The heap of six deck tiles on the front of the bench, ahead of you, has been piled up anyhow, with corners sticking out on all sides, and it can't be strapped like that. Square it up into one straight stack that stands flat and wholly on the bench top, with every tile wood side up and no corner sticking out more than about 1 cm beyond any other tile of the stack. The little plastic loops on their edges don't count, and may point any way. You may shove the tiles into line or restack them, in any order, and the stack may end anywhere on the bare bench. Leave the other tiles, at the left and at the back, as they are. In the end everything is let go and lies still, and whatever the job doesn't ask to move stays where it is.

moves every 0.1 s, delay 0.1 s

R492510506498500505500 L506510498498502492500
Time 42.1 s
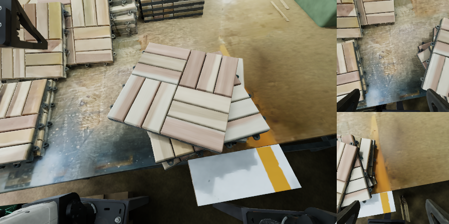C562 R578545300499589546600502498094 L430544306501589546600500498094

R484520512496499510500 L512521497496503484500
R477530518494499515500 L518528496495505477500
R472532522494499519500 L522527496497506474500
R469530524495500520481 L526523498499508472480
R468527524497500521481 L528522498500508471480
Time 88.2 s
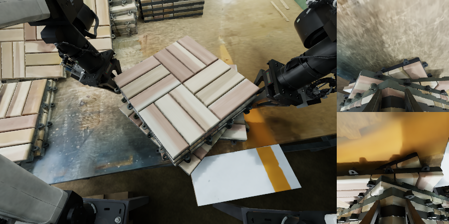C562 R550595305461592504485498401036 L459593317534594492520501598032

R484497501502497514500 L531485466493510488490
R485496501502498514500 L529486464492510489490
R485494501502498515500 L528487462491510489490
R486493501502498515500 L526487460490510490490
R486492501502499515500 L524488458488510491490
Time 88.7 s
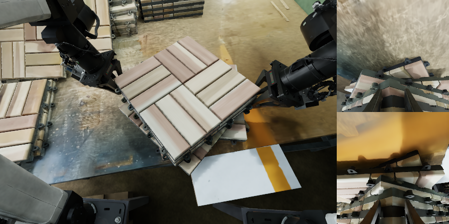C562 R550595305454588505485498401035 L459593317534594492521501598032

R487492501502499513500 L524488458488510491490
R487492501502499511500 L524488458489510491490
R487492501501499510500 L524488458489510491490
R487492501501499509500 L524488459489510491490
R487492501501499509500 L524488459489510491490
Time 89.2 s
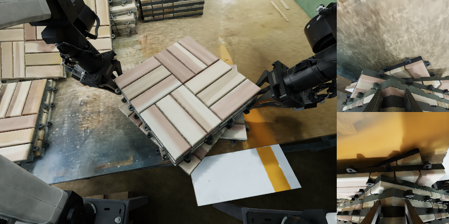C562 R550595305450586506485498401034 L459593317534594491522501598031

R487492501501499508500 L524488459489509491490
R487492501501499508500 L524488459489509491490
R487492501501499508500 L524488459489509491490
R487492501501499508500 L524488459489509491490
R490494500501499506509 L518491469492507493509
R494496500501499504500 L512494479494505495500
R497497500500500502500 L506496490497502498500
R500499499500500500500 L501499500500500500500
R505499499500500500514 L496499500500500500514
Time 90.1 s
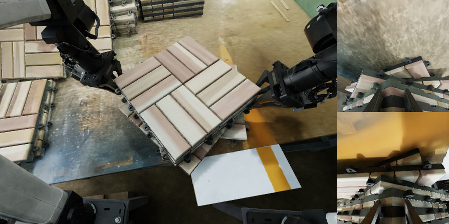C562 R550595305450586506485498401034 L459593317534594491522501598031

R509499498 L492499500
R519500496 L485499501
R527501495 L478499503500501500496
R531506495498500496500 L475500498499497499537
R530511496497498495500 L476501490498494498538
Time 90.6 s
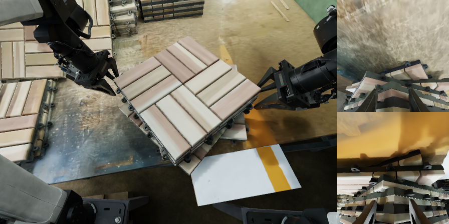C562 R554595305447584508485500401047 L453593317535593492518501598061

R523513499497496495500 L485506483496490497520
R517513501498496494500 L494510478495489497500
R513508501498497494500 L502504484499492497500
R508506501499498493500 L508499495503492497500
R505506502499499493500 L510497502506493497500
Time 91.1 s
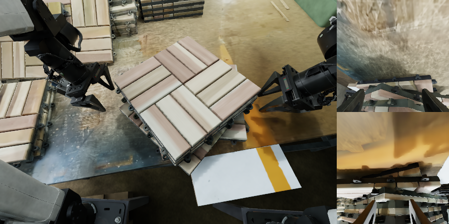C562 R557599305446584505488498401047 L449597310536592487507511599081

R503506503499499493500 L513499502506493497500
R502507503499500493500 L514500502505494497500
R502508503498500493500 L514500503505494497500
R502509503498501493500 L515499503506495497500
R503510502497501493500 L515499502506495496500
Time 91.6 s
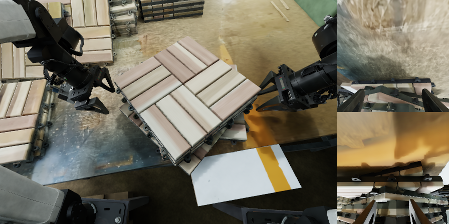C562 R555599306446584505491500400047 L451600309537592489499512599081

R504510502497502493500 L514497503506496496500
R506510500497502493500 L512496504506498496500
R508509500497503493500 L510495505506499497500
R509509499497502493500 L509494504506500497500
R509509498496502493500 L509494503505500497500
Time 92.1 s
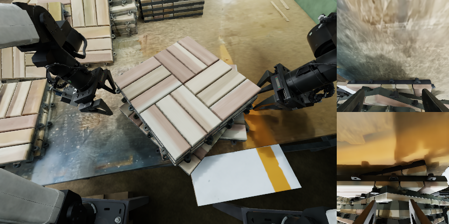C562 R553599307446584505491501400047 L452600309537592491495512599081

R509509498496502493500 L509494503505500497500
R508508498497502494500 L508495502505500497500
R506505499498501495500 L505497502503500498500
R504503499499501497500 L502499502
R502502499
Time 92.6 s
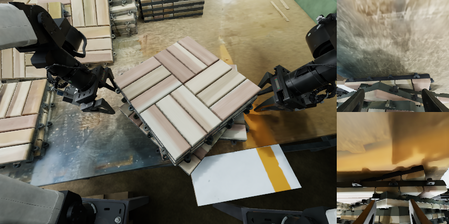C562 R556601306451587504490498401047 L454599310540592495495508600081

hold
hold
hold
hold
R493499501501497500494 L506500500501503500494
R487499502501495500494 L513500500501505500494
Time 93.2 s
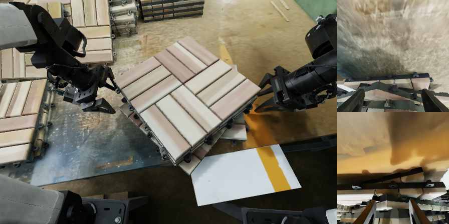C562 R556602306452588503490498401045 L454599310540592495496507600078

R483499502502494501492 L516500500501506500493
R483499503502494501495 L516500500501506500500
R488501503501497503500 L512501500501503498500
R488503501500498505500 L510502500501501496500
R485501498499498508500 L514501499501501493500
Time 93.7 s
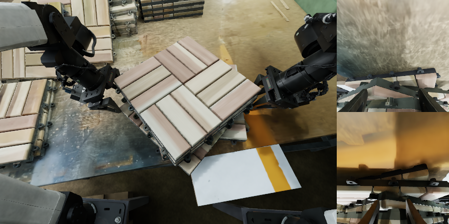C562 R552602307453588502495500400038 L459599310539592493501507600072

R481498497498497510500 L518499499501502491500
R474494495498497514500 L525496499501502488500
R468492494498496517500 L530494498501503485500
R466491494498496517500 L532493498501503484500
R467491493497496517500 L532492499502503484495
R467491492496495517500 L531492499503502484495
R467492491495495517493 L531492498503502484489
R467492491494494517493 L531491498504502484491
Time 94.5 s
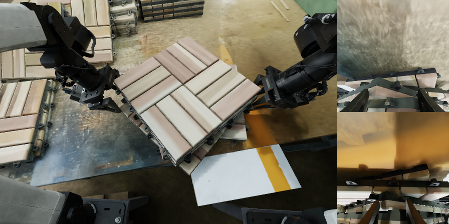C562 R552602307453588502495500400037 L459599309539592494500506600066

R467492491494494517493 L530491497503501484488
R467492490494493517500 L530491497503501483491
R467492490495493517495 L530491497503501484488
R467491490495493517500 L530492496502501484491
R467491490495493517494 L530492496502501484488
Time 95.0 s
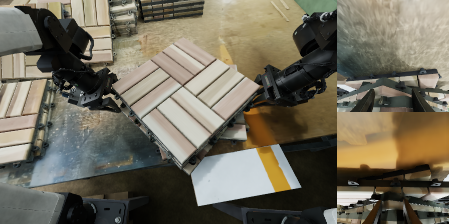C562 R552602308452588501497500400030 L459598307539592496497506600048

R467491491495493517505 L529492496502500484491
R467491491495493517504 L529492496502500484487
R467491491495493517500 L529492496502499484491
R467491491495493517504 L529492496501498484488
R467491491495494517500 L529492496501497484492
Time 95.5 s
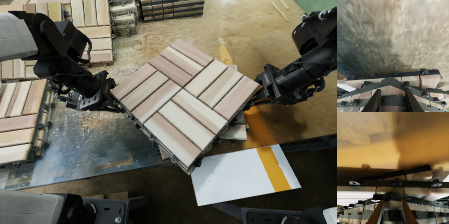C562 R552602308452588499499499400024 L459598305540592498492506600031

R467491490496494517490 L529492497501498484485
R467491490496495517491 L529493499501500484488
R467491490496495517492 L529493500501501484492
R466491490496495517490 L529493501501502484493
R467491490496495517490 L529493501501502484493
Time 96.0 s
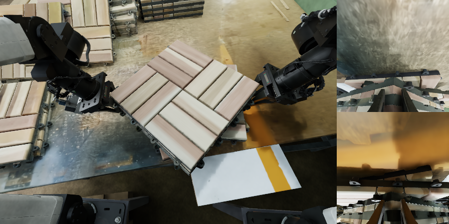C562 R552602309452588499500499400023 L459598304540592499489505599023

R467491490495495517490 L529493501501502484490
R467491490495495517490 L529493501501502484490
R467491490496495516490 L529493501501502484490
R467491490496495517490 L529493501501502484490
R467491490495495517490 L529493501501502484490
R467491490496495517490 L529493501501502484490
R467491490496495517490 L529493501501502484490
R467491490496495517490 L529493501501502484490
R468489502500492519514 L532492493499501476514
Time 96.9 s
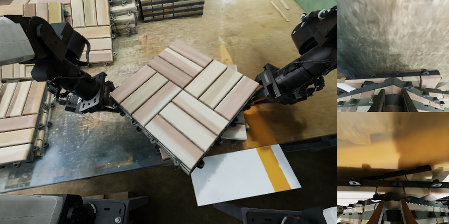C562 R552602309452588499500499400023 L459598304540592499489505599023

R470487514505490521506 L535492486497501468505
R472484527510487523500 L538491478495501462500
R476482537515487523500 L537491473494502460495
R478478550521488523500 L540490467492503458495
R480475560528488523500 L543489461490505456500
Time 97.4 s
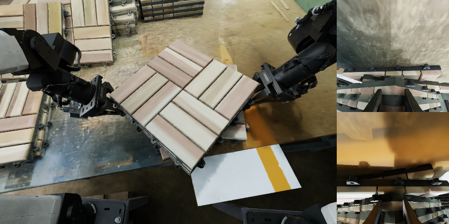C562 R551602310444583490511495401030 L460598303559580505485505599031

R479475558527491521500 L544488463491506463506
R478476554525493519500 L544488465492506469500
R500500500500500500500 L500500500500500500500
R500500500500500500500 L500500500500500500500
R498499498 L499499500
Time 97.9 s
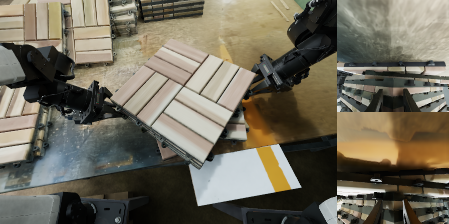C562 R551603317440580492516502401029 L461598301566574507484505599028

R498495500
R498495500
R495494502502499501500 L503502498497502498500
R492493503502498502500 L506505496496502495500
R490493505503498503500 L510504494495502493500
R488492506504498504500 L513503492495503491500
R487492506504498505500 L513503492495503491500
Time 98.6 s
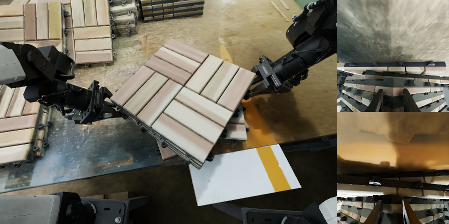C562 R550603317440580492516502401029 L461598301567574507484505599028

R485491507504498506500 L515502491494503490500
R483490508505498507500 L518500489493503489500
R482489509505498508500 L520499488493503488500
R480488510506498508500 L523498486492503486500
R480488510506498508500 L522498487492503486500
R480488510506498508500 L522498487492503487500
R480488510506498508500 L522498487492503487500
R480488510506498508500 L522498487492503487500
R480488510506498508500 L522498486492503487500
R480488510506498508500 L522498487492503487500
R480488510506498508500 L522498487492503487500
R480488510506498508500 L522498487492503487500
R479486516507497510500 L528495483492504485500
R477484523508497511500 L533492479493504483500
R476483531508496512500 L538489475493504481500
R474481539510496514500 L543486471494504479500
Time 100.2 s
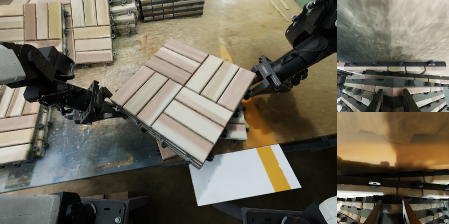C562 R551603317441580490517500401029 L461598301567574507484505599028

R472479541512496515500 L547482470495505477500
R466477541514496518500 L547478470496506476500
R467476544514496519500 L547477472496507475500
R465477538513497519500 L547475473498508475500
R468477535512497518500 L548475475500507475514
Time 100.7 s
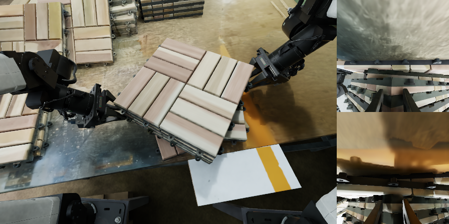C562 R552603326441580490520503402029 L464598298568572509482504598028

R463478534511497519500 L552474476501508474500
R465478537511497519500 L551476478503508476493
R466479534511497518500 L560473478506509474486
R469481532511497516500 L557474478507508475492
R466483528508497517500 L559472481509511474494
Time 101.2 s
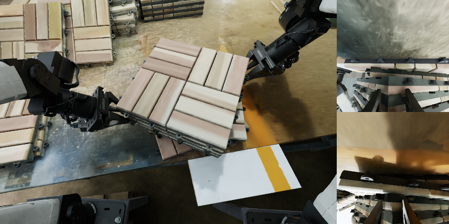C562 R550603332439579491521505402029 L466598297569572511479505598034

R467483525509497516500 L554473482508511475494
R500500500500500500500 L500500500500500500500
R500500500 L500500500500500500500
R497500493 L496499501
R498496496 L496499501500501499514
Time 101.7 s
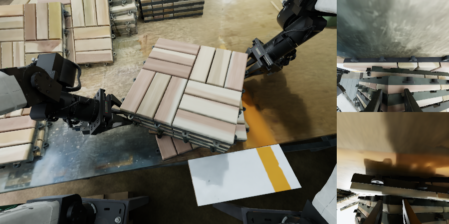C562 R551604335439579491522506403029 L468598296568572513478503597031

R498495497 L496499501
R499490499 L497499501500501499496
R499490498 L497499501499501499487
R499490499 L497499501499501499493
R499490498 L497500501
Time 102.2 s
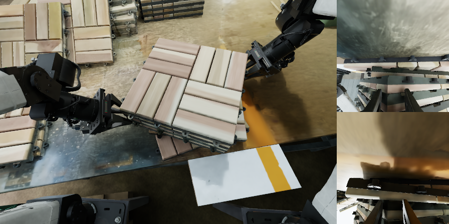C562 R550605334439579491522506403029 L468597296568572513479503598032

R499490498
R499490499
R499490499
R499491498
R499495498
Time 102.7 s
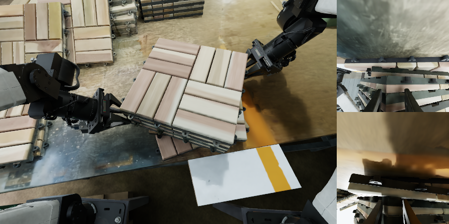C562 R550603334439579493522508403029 L467597296569571512480503598032

R499498499
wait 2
L499505499499497505500
L498510498497495509500
R499498499497498498500 L499510499498496509500
R499497499496497494500 L499509501501497508500
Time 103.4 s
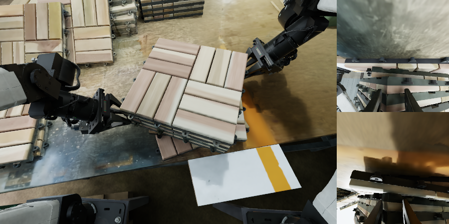C562 R550602334440579493522508403029 L467598295567573511478506597032

R497499499496497495500 L502506501503499504500
R494505500497498499500 L506505499503500501500
R491508501498499502500 L510502497503502498500
R489507502498499504500 L514499497503503495500
R488507502498499505500 L516496496503503494500
